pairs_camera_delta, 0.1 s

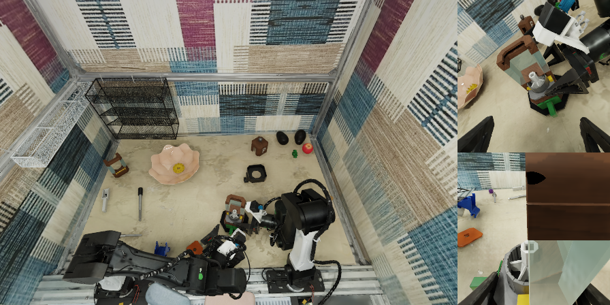R 44 256 871, -94 -11 33, 30 -73 61, 78. L -5 291 741, 27 -42 87, 77 63 7, 90. Camera 893, -1 -64 -77

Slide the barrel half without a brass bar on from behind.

R: position x=+3 y=+0 z=-2 rotation rx=+0.0 ry=-0.3 rz=-0.5 grip=+14 | L: position x=+0 y=+0 z=+0 rotation rx=-0.1 ry=+0.0 rz=-0.1 grip=+1
